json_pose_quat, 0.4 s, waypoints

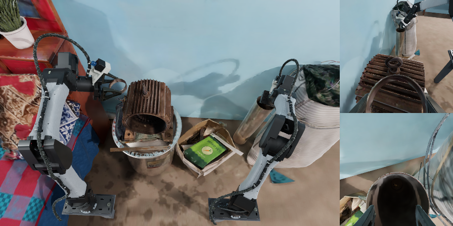R 518 -531 498, 53 -17 -83, -30 -95 0, 53. L 379 182 748, 24 -90 -35, -96 -27 3, 66. Camera -119 -26 1373, 52 0 -85, 3 -100 1
{"right": {"position": [0.518, -0.531, 0.498], "rotation": [0.045, 0.945, -0.147, 0.288], "gripper": 0.053}, "left": {"position": [0.379, 0.182, 0.748], "rotation": [0.354, 0.661, -0.490, 0.444], "gripper": 0.066}}

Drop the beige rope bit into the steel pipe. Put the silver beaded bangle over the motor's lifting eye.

{"right": {"position": [0.516, -0.528, 0.499], "rotation": [0.044, 0.946, -0.143, 0.289], "gripper": 0.054}, "left": {"position": [0.397, 0.132, 0.752], "rotation": [0.349, 0.660, -0.490, 0.450], "gripper": 0.055}}
